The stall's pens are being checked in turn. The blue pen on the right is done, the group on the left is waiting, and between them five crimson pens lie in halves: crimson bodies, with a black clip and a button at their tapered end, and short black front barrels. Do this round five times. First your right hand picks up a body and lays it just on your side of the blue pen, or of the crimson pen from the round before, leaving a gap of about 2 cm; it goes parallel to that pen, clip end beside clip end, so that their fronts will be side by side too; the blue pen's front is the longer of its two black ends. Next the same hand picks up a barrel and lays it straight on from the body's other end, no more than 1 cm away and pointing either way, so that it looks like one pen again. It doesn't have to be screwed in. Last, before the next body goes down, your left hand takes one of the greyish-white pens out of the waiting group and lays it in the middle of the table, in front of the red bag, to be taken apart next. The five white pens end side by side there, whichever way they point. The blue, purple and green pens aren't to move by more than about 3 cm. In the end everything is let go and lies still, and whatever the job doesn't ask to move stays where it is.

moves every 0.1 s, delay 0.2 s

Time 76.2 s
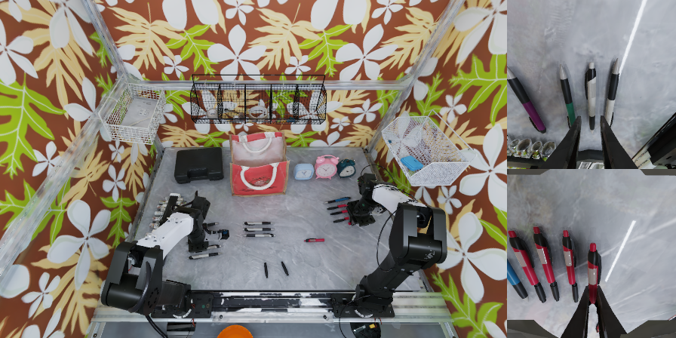C551 R604719352499600498526498403010 L451719325500600500517500401022

R502499500
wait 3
R501505502
R502511504
R501514503
R501516501
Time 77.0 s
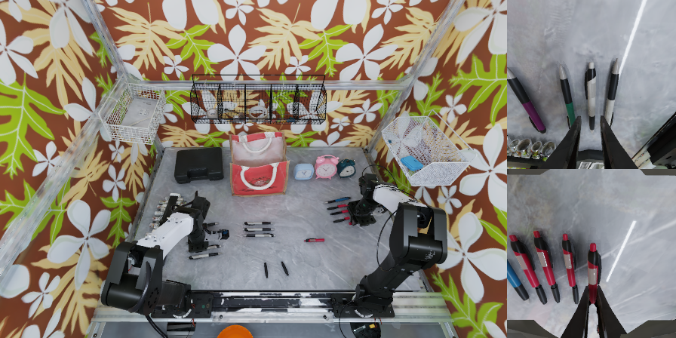C551 R605720352499600499525499403010 L451719325500600500517500401022

R501513499
R500511499
R501508500500501500515
R501506500500501500515
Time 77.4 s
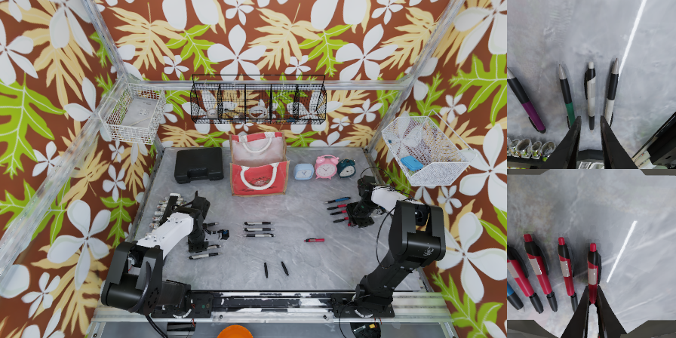C551 R605723352499600498525499403010 L451719325500600500517500401022

R501498500500500500512
R500490499
R498475499
R497460498
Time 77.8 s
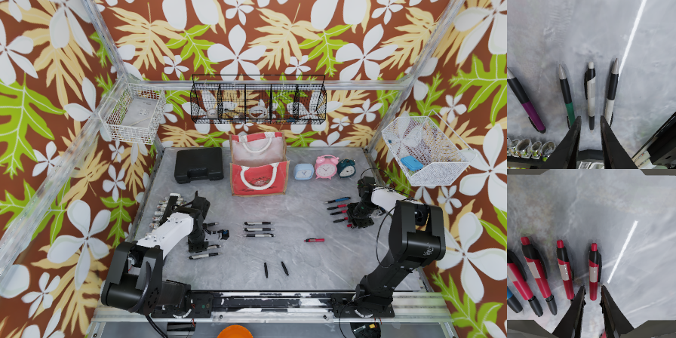C551 R605724352499600499524499403023 L451719325500600500517500401022

R487455496501493500500
R475459489501488500500
R454475474498478500500
R437487465497470500500
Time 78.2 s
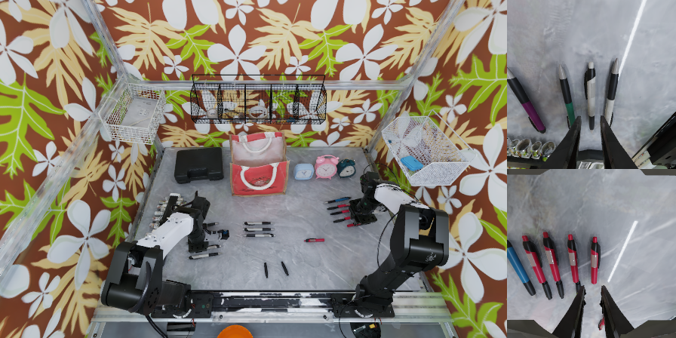C551 R603714352499600501526501403023 L451719325500600500517500401022

R428495457496464499500
R427497456497462499500
R428496459499462499500
R429497460499462499500
